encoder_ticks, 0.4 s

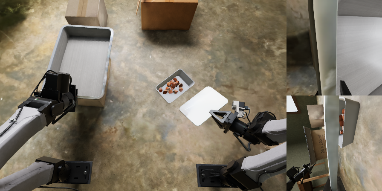R joints -39 114 24 3 -72 6, 252 -299 144, 61 73 -31, -24 -20 -95, 6. L joints -9 74 37 -23 -11 -95, 300 302 217, 50 13 -86, 86 -6 50, 19. Camera 54 0 879, 35 1 -94, 2 -100 -1
1608,3343,2317,2082,1234,2111,6,1942,2893,2471,1784,1918,970,19

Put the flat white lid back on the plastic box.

1608,3343,2317,2082,1234,2111,0,1940,2902,2479,1764,1910,967,35
